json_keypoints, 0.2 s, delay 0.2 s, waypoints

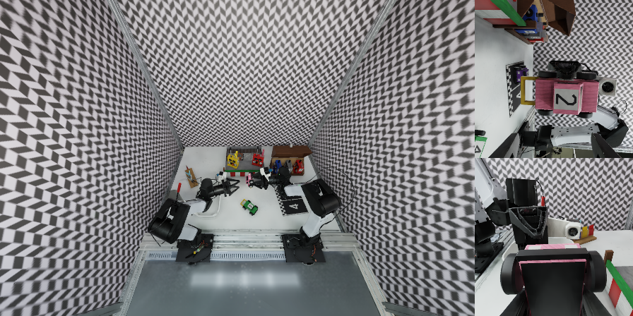R 294 -21 187, 0 100 1, 100 0 -1, 42. L 267 68 178, 32 -95 -5, 3 -4 100, 64. Camera -112 59 896, 63 1 -77, 0 -100 -1
{"right": {"points": [295.0, -140.5, 186.4, 263.6, -20.7, 187.6, 325.4, -20.4, 187.1]}, "left": {"points": [228.5, 181.6, 184.5, 268.6, 66.3, 220.0, 265.9, 70.0, 136.6]}}

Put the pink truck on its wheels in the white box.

{"right": {"points": [295.8, -140.2, 185.4, 284.8, -20.3, 186.5, 304.8, -20.1, 186.4]}, "left": {"points": [233.0, 172.1, 188.4, 273.9, 58.4, 227.8, 274.0, 60.3, 143.9]}}
